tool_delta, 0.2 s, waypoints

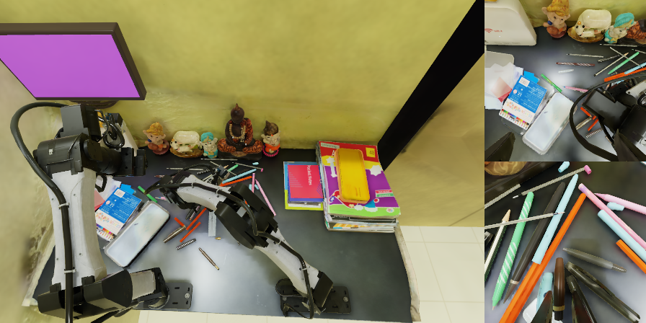R -98 875 425, 48 73 48, 71 -2 -70, 16. L -313 596 373, 1 88 47, 100 -1 1, 92. Camera 906, -2 84 53, 100 2 0

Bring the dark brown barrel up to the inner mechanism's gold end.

R498500502500499501499 L500500500
